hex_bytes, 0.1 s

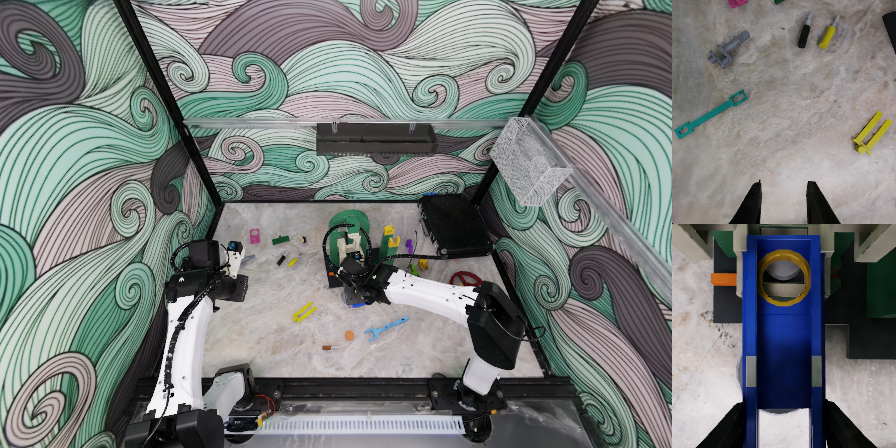R 71 800 397, -8 90 43, 98 0 19, 54. L -268 698 360, 6 89 46, 99 0 -14, 31. Camera 887, 0 76 64, 100 0 0

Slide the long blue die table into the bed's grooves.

7FE802803800800800769800800800800800800A85
